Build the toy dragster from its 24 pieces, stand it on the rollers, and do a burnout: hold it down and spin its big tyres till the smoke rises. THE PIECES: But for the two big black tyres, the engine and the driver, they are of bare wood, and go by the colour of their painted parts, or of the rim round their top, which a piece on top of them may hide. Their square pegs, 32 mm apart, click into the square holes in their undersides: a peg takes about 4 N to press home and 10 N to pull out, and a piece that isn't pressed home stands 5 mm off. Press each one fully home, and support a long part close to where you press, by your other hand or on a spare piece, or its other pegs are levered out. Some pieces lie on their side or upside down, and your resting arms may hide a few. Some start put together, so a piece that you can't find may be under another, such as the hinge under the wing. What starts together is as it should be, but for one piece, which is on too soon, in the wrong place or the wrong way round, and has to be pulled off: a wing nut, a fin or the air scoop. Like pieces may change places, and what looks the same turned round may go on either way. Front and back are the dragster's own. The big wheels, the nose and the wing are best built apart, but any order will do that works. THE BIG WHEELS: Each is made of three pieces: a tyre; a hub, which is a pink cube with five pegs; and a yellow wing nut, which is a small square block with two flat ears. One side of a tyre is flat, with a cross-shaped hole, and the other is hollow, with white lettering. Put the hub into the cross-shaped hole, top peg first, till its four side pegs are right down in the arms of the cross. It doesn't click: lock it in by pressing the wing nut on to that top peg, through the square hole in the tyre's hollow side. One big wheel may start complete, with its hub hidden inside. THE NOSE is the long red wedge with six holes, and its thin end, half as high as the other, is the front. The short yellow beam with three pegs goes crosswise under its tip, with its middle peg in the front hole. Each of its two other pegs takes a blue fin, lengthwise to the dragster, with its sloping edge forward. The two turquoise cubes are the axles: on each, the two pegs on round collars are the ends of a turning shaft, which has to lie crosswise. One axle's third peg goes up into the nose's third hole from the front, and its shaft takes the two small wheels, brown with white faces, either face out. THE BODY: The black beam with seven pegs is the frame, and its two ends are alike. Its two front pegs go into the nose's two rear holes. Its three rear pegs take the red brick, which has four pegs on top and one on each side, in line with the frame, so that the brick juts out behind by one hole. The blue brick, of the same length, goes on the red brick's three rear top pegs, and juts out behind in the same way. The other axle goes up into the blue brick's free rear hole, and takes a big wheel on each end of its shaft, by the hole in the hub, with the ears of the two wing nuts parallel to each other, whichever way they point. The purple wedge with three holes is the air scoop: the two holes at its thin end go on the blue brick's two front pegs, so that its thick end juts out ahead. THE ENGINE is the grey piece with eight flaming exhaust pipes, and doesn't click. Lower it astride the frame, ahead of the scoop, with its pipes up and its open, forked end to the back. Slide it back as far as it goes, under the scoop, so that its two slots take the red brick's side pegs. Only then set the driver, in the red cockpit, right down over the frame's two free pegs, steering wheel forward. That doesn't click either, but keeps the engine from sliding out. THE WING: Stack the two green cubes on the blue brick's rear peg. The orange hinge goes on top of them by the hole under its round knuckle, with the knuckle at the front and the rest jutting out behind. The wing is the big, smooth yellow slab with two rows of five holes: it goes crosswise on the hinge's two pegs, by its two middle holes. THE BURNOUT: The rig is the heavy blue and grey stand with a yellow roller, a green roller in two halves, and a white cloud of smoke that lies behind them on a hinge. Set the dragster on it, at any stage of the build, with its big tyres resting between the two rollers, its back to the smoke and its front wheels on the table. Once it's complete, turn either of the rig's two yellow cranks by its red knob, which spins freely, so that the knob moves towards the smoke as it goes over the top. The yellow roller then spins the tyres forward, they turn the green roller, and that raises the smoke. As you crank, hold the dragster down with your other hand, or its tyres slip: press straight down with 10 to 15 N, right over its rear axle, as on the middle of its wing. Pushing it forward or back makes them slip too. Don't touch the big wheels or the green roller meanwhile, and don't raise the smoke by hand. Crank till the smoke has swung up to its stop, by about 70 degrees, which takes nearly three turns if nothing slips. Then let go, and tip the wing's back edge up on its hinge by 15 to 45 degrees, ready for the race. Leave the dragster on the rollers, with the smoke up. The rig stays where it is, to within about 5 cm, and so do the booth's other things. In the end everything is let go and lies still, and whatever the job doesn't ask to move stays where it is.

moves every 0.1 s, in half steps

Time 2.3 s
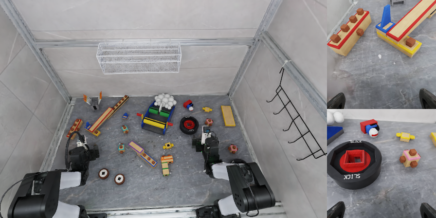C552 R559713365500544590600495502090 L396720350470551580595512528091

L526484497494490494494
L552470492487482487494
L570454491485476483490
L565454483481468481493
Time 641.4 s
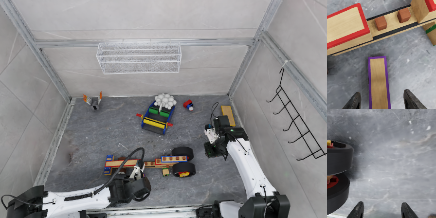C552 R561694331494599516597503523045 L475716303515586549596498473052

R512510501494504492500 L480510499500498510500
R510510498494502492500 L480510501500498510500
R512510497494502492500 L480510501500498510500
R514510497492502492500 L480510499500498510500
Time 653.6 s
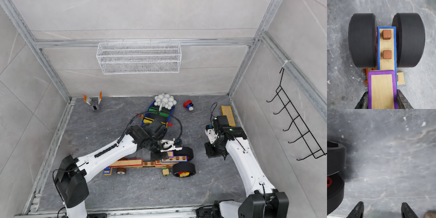C552 R562695331498599514598499520045 L509693327551586502505500400031

L506484492500504494490
L506484492500502494490
L506484492500502494490
L506484492500502494490
L506482492500502494490
L506482494500502494490
L509488488500504492490
L509492484500506492490
L509492484500506492490
L509486486502506492490
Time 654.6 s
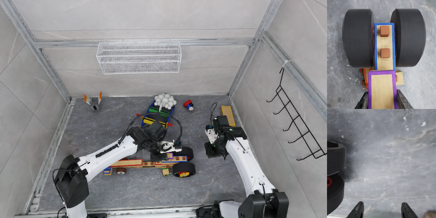C552 R562695331498599514598499520045 L508695326550586501504499400031

L511482488504506490490
L511484488504504490490
L509486488502504492490
L507486488502504494490
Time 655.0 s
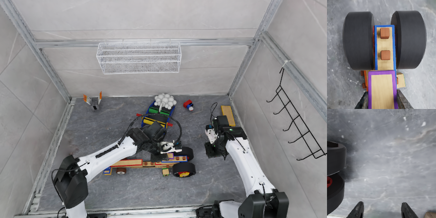C552 R562695331498599514598499520045 L509696326552585502503500400031

L505488488
L503488488
L503488488
L501488486
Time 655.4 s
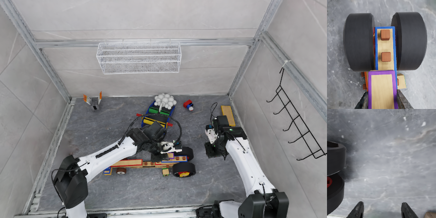C552 R562695331498599514598499520045 L510696326553585502503500400031

L501488488
L501488486
L501488486
L501488488
L501488486
L501488486
L501488486
L501488488
L501488486
L501490488
L501484486
L501478486
L501480486
L501484486
L501486488
L501488488
L500488490
L500488490
L501488488
L500488490
L500488490
L500488490
L500488490
L501488488
L500488490
L498488492
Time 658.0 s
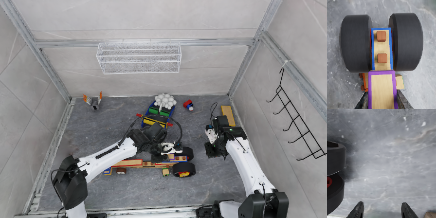C552 R562695331498599514598499520045 L510696325553585502502501400031

L498488496
L498488496
L498488496
L498488496
L498488496
L498488498
L500494498
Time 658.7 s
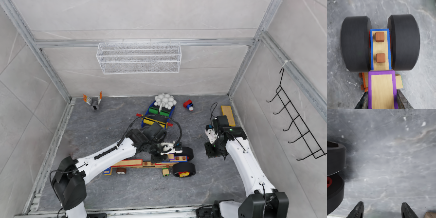C552 R562695331498599514598499520045 L510694325554584501502501400031

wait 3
L498500504
L494502506
L494504506
L496506504
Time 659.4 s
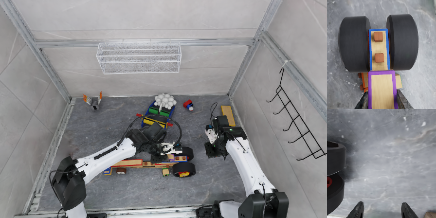C552 R562695331498599514598499520045 L510694324554584501501500400031

L498508502
L498510504500498500490
L498512504500498502490
L498514504
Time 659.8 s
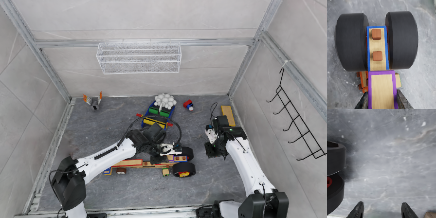C552 R562695331498599514598499520045 L509695324553585500501500400031

L492524504498496506490
L488536501496496508490
L484542499495496512490
L480550497493496516490
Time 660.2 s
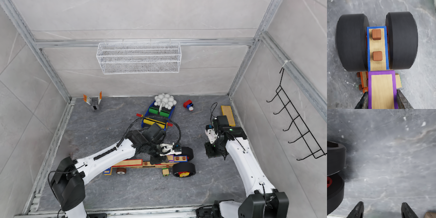C552 R562695331498599514598499520045 L509695324554584501501500400031

L468568493489494524490
L456586488485494531490
L445604481480492539490
L431620475476492547490
L419634468474492555490
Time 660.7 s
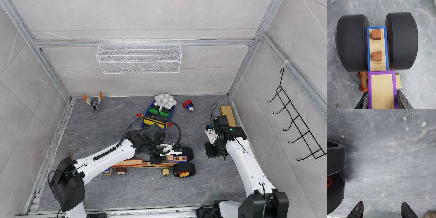C552 R562695331498599514598499520045 L509695324554584501501501400031

L421632468474492555490
L421632466472492553490
L421632468472492553490
L421632468472492553490
L423628467474492553490
L423630467474492553490
L423630469474492553490
L423628471474492553490
L423628471474492553490
L423630469474492553490
L421632468472492553490
L421632468472492553490
L423630469474492553490
L500500500500500500490
hold
L496506502
L494508502
L496504504
L498492508498496502490
L500486510496494502490
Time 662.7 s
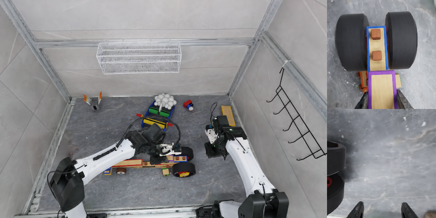C552 R562695331498599514598499520045 L509695323554584501501500400031

L502486510498494502490
L504490510
L502500510
L502502510
